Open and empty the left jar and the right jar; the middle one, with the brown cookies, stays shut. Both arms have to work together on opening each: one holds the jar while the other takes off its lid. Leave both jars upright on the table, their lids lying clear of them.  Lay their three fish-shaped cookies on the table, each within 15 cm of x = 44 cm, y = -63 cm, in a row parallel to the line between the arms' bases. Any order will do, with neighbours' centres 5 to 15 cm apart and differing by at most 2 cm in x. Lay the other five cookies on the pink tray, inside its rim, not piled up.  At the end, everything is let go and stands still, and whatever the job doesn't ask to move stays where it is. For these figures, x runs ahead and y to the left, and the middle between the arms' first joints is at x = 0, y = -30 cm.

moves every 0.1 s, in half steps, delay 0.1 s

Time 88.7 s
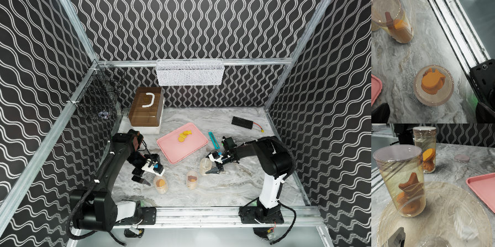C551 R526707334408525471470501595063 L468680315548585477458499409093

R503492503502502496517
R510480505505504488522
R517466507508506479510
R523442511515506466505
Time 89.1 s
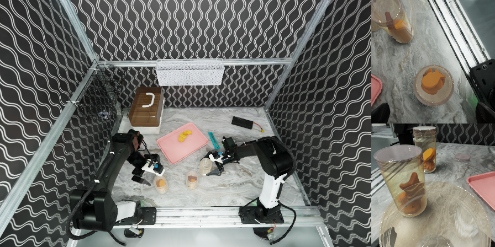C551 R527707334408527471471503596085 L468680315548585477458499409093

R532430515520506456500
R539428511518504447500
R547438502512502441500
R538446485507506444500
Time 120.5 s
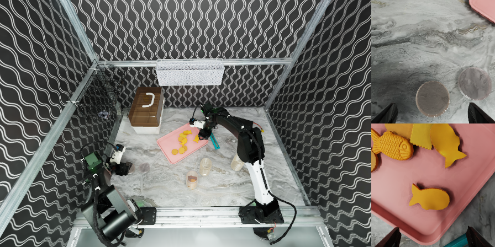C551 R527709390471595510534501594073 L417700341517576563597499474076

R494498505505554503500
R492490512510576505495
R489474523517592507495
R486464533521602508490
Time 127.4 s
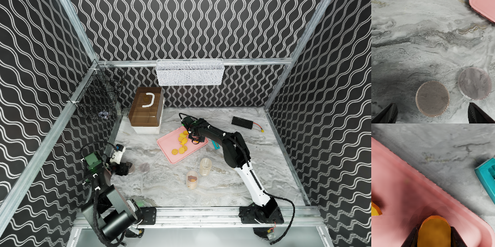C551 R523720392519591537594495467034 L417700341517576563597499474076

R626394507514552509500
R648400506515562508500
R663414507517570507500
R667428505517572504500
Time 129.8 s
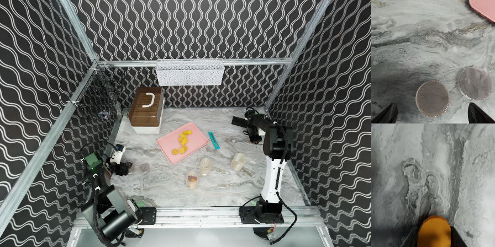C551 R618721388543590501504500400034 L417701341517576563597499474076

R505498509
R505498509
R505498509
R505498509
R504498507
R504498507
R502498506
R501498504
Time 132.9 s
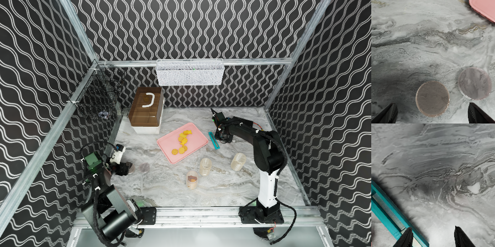C551 R561711385517593533593495464046 L417701341517576563597499474076

R321462505508392509511
R320476504507392508506
R323486495502392506509
R323486493501392504507
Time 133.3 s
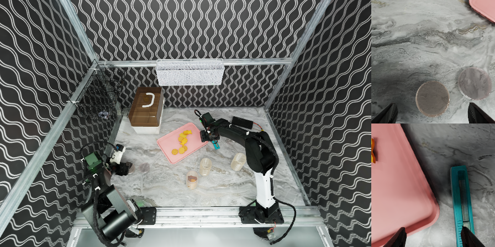C551 R536709385496593536599498516061 L417701341517576563597499474076

R339480489502400506509
R358478481501408504506
R400478476498430504500
R429478477497448503500
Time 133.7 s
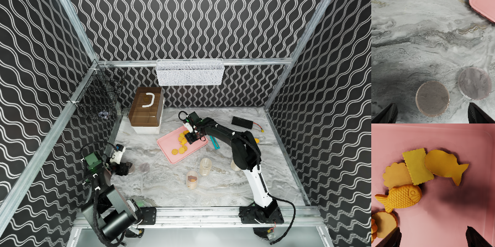C551 R512711386479593530580498560072 L417701341517576563597499474076

R460478476497468503500
R477474480497482503500
R483474480498488504500
R481472485500492506500
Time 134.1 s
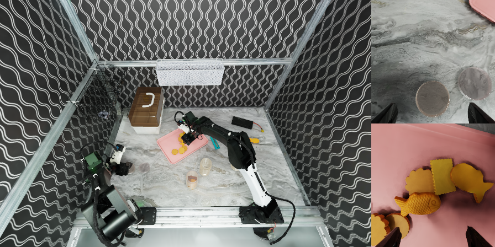C551 R505712385475594524567498575072 L417701341517576563597499474076

R480472486501494507500
R480472486501494507500
R482472489501496507500
R488472492500498506500
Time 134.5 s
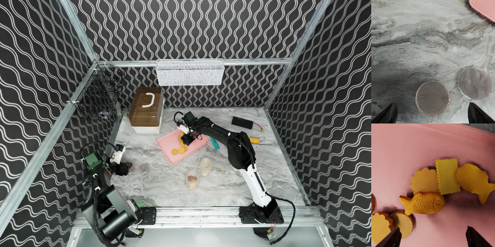C551 R504712383474594523565499576072 L417701341517576563597499474076

R494474500
R498474504
R500480506
R501482504
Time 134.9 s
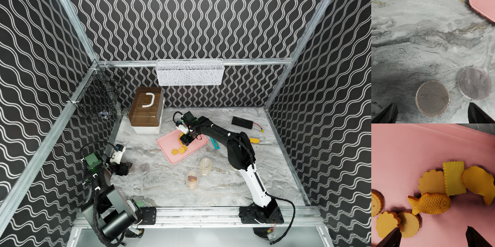C551 R503711382472594522564501577072 L417701341517576563597499474076

R501482504
R501484504
R501488504
R501494504
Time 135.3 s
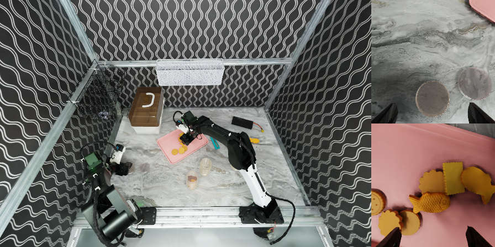C551 R503710382472593522564501577072 L417701341517576563597499474076

hold
R500506500
R500506500
R500506500
R501506502
R501506502
R500506500
R500506500
R500506500
R497508503502498499500
R495512504502496499500
R487520509502492499500
R481528514502488499500
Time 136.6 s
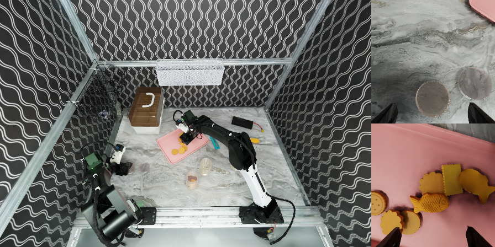C551 R502708383471593523564501577072 L417701341517576563597499474076

R478544514499484498500
R481570506496484495500
R489584496492486494500
R492582497493488495500
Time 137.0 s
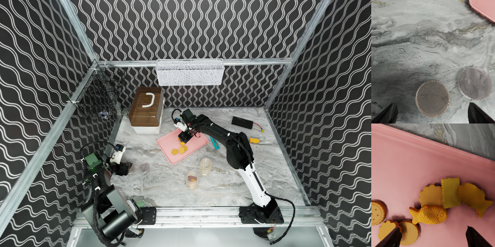C551 R499709386469592524561500579072 L417701341517576563597499474076

R493572498495492497500
R493566498499492498500
R497562497497494497500
R499564493496494495500
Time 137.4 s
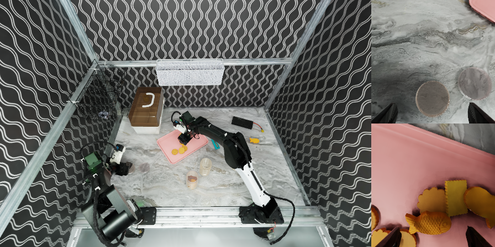C551 R498714386469592523559500581072 L417701341517576563597499474076

R501560492495496497500
R502560490495496497500
R504560489493496495500
R504554489493496495500
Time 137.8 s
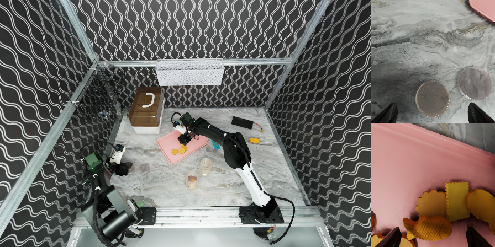C551 R498716387468592524559500581072 L417701341517576563597499474076

R502550490493496495500
R502550490493496495500
R504550489493496495500
R502548490493496495500
R504542489493496495500
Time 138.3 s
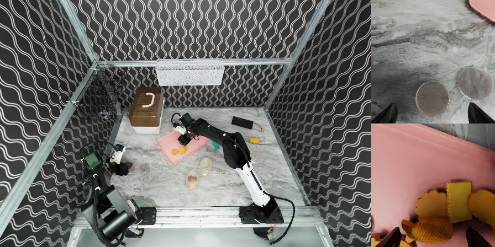C551 R498718387468592523559500581072 L417701341517576563597499474076

R503530492496496495495
R503512495499498498495
R502508496499498498490
R503508495499500498491
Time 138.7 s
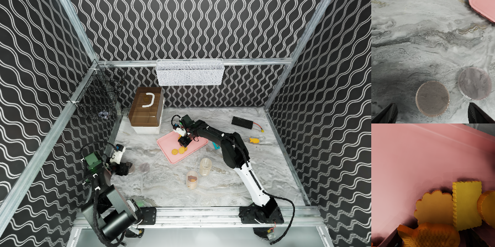C551 R498721386468592522557501582066 L417701341517576563597499474076

R508508493497500497494
R508508493
R508508493
R509508492
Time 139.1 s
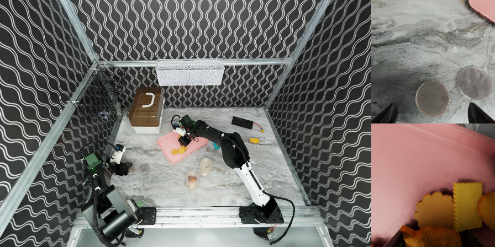C551 R497721386468592522557501582060 L417701341517576563597499474076

R509508492
R509508492496500495495
R508508493496500495495
R509508492496500495490
R508508493496500495492
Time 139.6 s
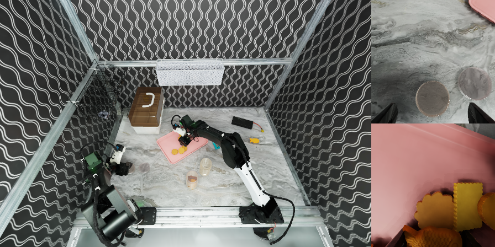C551 R497721386467592522557501582056 L417701341517576563597499474076

R506506495497500497493
R506506495497500497495
R507506496497500497505
R507506496
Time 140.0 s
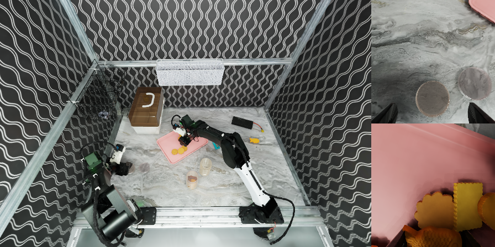C551 R497721386467592522557501582055 L417701341517576563597499474076

R506506495
R506506495
R506506495
R506506495
R505506496
R505506496
R505506496
R505504496
R503504495
R503504495
R503504495
R505504496
R505504496
R505506496
R505504496
R503504495
R503504495
R506502495
R508500493
R509490492
R512482489
R514464488
R514448488
R519430491500504500500
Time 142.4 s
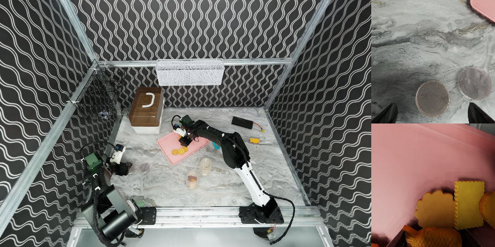C551 R499721385469593520556501583055 L417701341517576563597499474076

R523410499504510505500
R546400510509520508500
R566388524513528512500
R595384542520542517500
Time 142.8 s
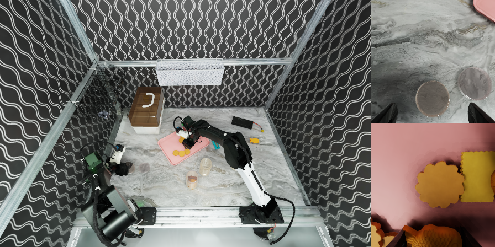C551 R507721378478597511558504581055 L417701341517576563597499474076

R608382560530550522500
R619388569535558522500
R621398575541562523500
R624406580543564521500
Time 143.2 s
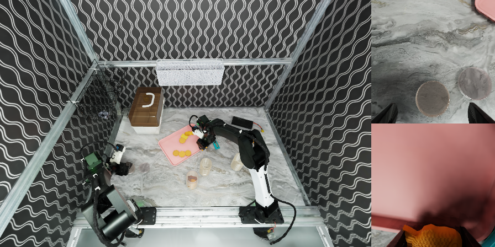C551 R532717375486598511575504566055 L417701341517576563597499474076

R626412581544564520500
R629412587544562517500
R632412587546562516500
R633414585546560513500
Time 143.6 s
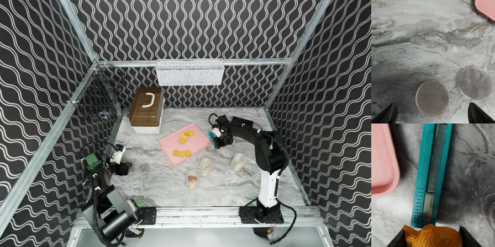C551 R558717375492598516592501539055 L417701341517576563597499474076

R636420583545558511500
R624430580545548509500
R614440581543540507500
R587452578544526504500
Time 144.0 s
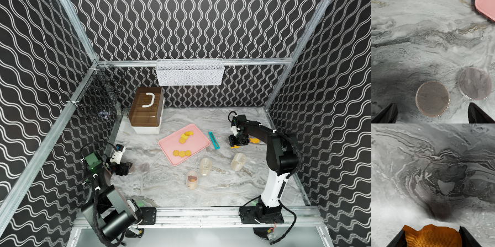C551 R582717377498598519599500512055 L417701341517576563597499474076

R567460580544514504500
R541470581544506504500
R527478583542502503500
R512484583541500501500
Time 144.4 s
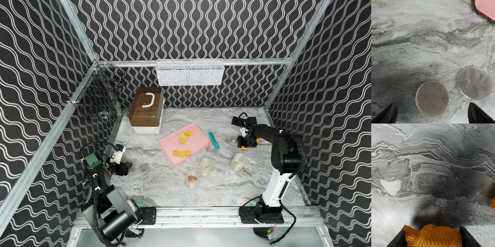C551 R593720377500598521600499502055 L417701341517576563597499474076

R502490581540498503500
R500500500500500500500
R500500500500500500500
hold
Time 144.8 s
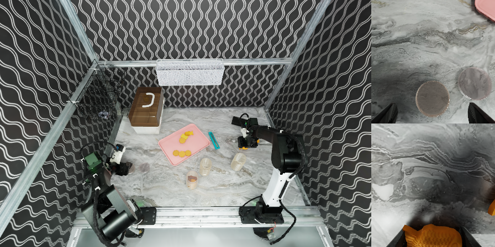C551 R594722377499598522600500502055 L417701341517576563597499474076

hold
R501496504
R501492504
R502486511
R500480518
R500476537
R501472555507502499500
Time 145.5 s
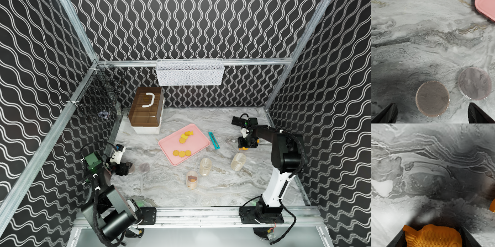C551 R594722376499598519600500502055 L417701341517576563597499474076

R502474570511502498500
R502476581517502498500
R505480581521502500500
R503486582526502499500
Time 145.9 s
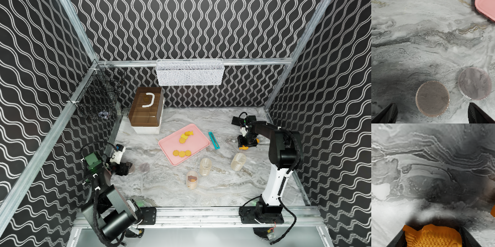C551 R594722377499599510600500502055 L417701341517576563597499474076

R502488578528502499500
R501492577530502501500
R502492578531502499500
R502492578531502499500
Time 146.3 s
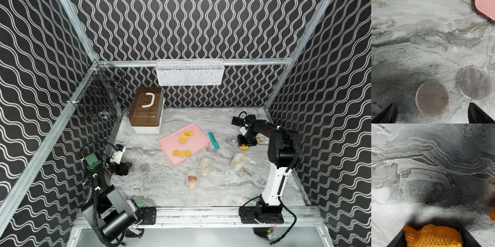C551 R594722378499600508600500502055 L417701341517576563597499474076

R501492577531502499500
R502492578531502499500
R502492578531502499500
R502492578531502499500
R502492578531502499500
R502492578531502499500
R502492578531502499500
R502492578531502499500
R502492578531502499500
R502492578531502499500
R502492578531502499500
R502492578531502499500
R502492578531502499500
R500500500500500500500
hold
R500500506
R500500506
R500494506
R499488508
R501474513
R499458520
R500440540513502499500
R500422564524502500500
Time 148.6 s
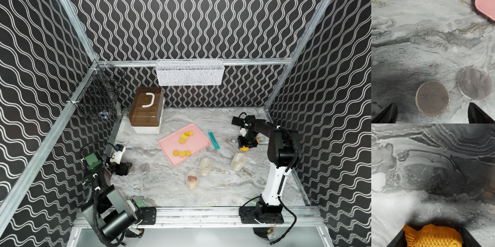C551 R594721373499600500600501503055 L417701341517576563597499474076

R500412591541502501500
R500410603549502502500
R500416603552502502500
R499412608557502501500
